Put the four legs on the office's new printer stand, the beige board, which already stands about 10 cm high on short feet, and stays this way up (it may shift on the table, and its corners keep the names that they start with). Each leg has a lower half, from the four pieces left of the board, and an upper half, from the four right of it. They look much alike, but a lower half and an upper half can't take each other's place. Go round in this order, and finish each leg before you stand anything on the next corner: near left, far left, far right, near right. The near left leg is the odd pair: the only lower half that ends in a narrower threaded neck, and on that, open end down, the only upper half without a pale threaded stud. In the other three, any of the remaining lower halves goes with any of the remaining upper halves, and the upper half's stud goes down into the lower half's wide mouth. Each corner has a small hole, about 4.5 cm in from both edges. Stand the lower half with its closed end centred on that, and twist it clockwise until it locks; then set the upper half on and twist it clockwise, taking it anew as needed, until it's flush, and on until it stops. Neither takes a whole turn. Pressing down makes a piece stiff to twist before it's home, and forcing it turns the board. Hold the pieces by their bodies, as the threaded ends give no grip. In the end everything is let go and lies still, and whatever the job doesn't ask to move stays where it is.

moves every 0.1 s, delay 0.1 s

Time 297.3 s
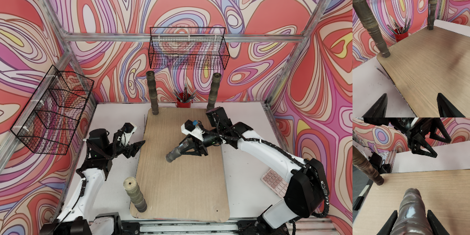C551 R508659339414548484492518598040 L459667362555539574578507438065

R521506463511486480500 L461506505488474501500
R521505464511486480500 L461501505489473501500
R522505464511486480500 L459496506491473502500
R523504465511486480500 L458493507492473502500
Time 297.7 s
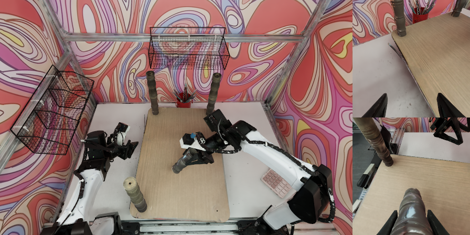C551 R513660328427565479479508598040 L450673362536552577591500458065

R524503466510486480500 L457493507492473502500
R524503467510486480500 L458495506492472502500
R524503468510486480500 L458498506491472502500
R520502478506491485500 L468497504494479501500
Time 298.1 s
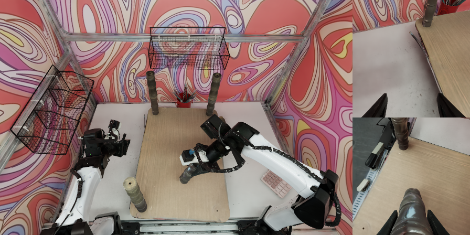C551 R518661318443579478464501593040 L439674363515561578598500481065

R520502481506492485500 L478494504498486501500
R518501483505493486500 L486490503501492501500
R517500481505492486500 L491488504502495500500
R514499486503494490500 L493487505503496500500
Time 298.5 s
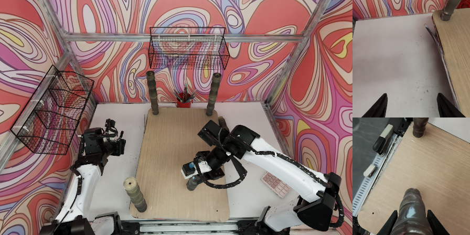C551 R521661312455586478455499589040 L435676363508565576599499490065

R514499490503496491500 L493486505503497500500
R513499491503496492500 L494488505503498501500
R511498489503496492500 L496492503
R510498490502496492500 L499497501
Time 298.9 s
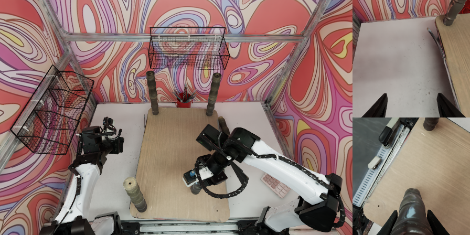C551 R524662309461590479450498587040 L434673364506563577600500493065

R510497491502497493500
R510498491502497493500
R510498491502497493500
R509498494501498494500
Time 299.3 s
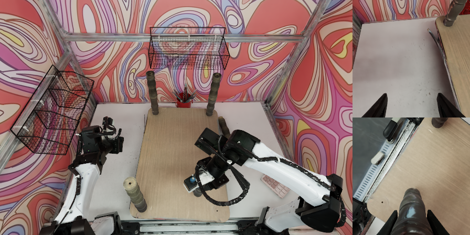C551 R525662306466592481446498584040 L434672364506563577600500493065

R507498497500500495500
R506498499500501496500
R505497498499501497500
R505497498
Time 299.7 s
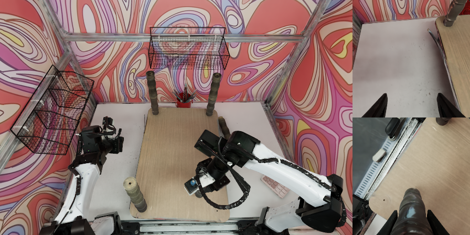C551 R526662306468593481446498584040 L434672364506563577600500493065

R504497498
R504498498
R503500499
R502502499
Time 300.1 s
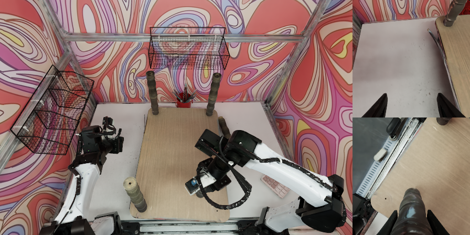C551 R527660305469593481446499584040 L434672364506563577600500493065

hold
hold
hold
hold
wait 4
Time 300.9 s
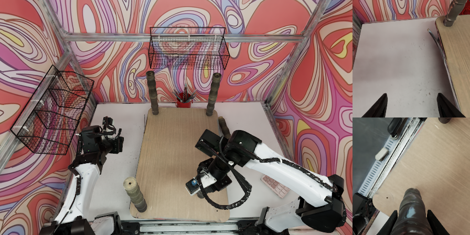C551 R527661305470593481446500584040 L434672364506563577600500493065

hold
R508501494500496500500
R517501487500492500500
R528501479500487500500
R535501474500485500500
R529500477500487501500
R525501479499488501500
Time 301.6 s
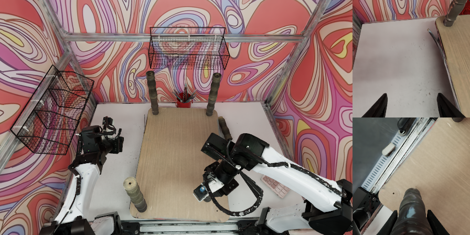C551 R535660300471594479438498578040 L434672364506563577600500493065

R521503481498489500500
R520505481497489500500
R518504482497490500500
R513502485497492500500
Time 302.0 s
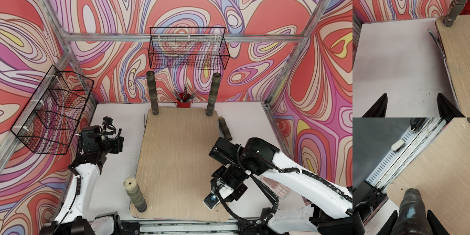C551 R540661297473594478432498573040 L434672364506563577600500493065

R511502487497492500500
R511503487497492500500
R512504486496492501500
R512504486496492501500
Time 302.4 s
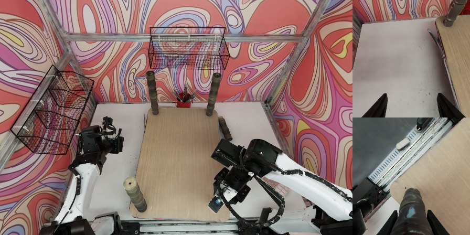C551 R542662296474594477428498569040 L434672364506563577600500493065

R512504486496492501500
R511504487497493500500
R509503489497494500500
R507502491497496500500
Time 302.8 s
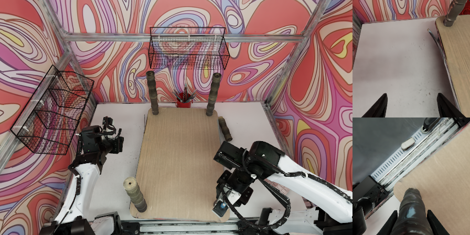C551 R544662294475594475425497566040 L434672364506563577600500493065

R506502492497497500500
R505502492497498500500
R505502492497498500500
R506502492497498500500
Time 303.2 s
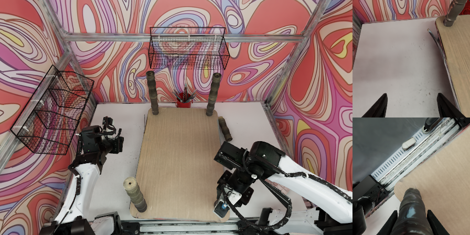C551 R544662294475594475424497565040 L434672364506563577600500493065

R505501493497498500500
R503501495497498500500
R501500497
hold
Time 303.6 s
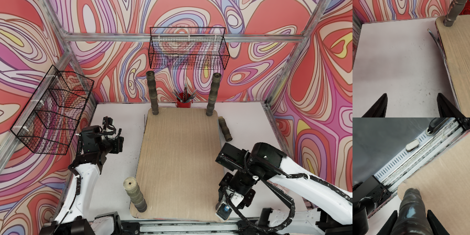C551 R545662292476593472423499563040 L434672364506563577600500493065

hold
hold
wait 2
R500508501
R500515501
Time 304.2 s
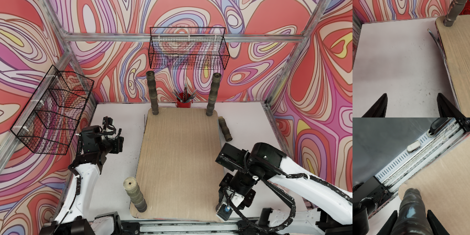C551 R546663291476593471422500563040 L434672364506563577600500493065

R499514502
R496511503502500502500
R495508505503500504500
R496508504503500503500
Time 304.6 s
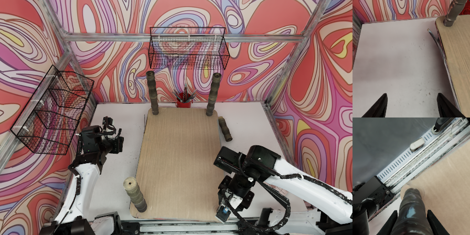C551 R546668291478593470422502563040 L434672364506563577600500493065

R498509503
R500510502
R501510502
R502509501
